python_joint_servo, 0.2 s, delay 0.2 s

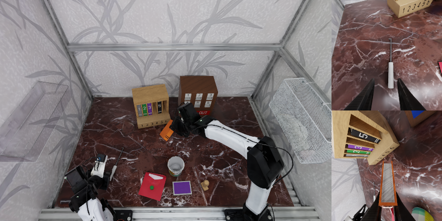R joints 38 107 83 -26 -7 63, 385 18 145, 44 49 -75, -24 -74 -63, 22. L joints 40 28 18 -44 32 41, 183 342 80, 71 -9 -69, -19 -98 -7, 46. Camera -119 59 889, 64 0 -77, -1 -100 0
right.servo_j([0.661, 1.863, 1.451, -0.450, -0.126, 1.106])
right.gripper.move(0.022)
left.servo_j([0.694, 0.487, 0.306, -0.764, 0.552, 0.722])
left.gripper.move(0.046)

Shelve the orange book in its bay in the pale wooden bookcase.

right.servo_j([0.746, 1.874, 1.386, -0.189, 0.124, 0.810])
right.gripper.move(0.000)
left.servo_j([0.678, 0.544, 0.259, -0.732, 0.571, 0.714])
left.gripper.move(0.045)
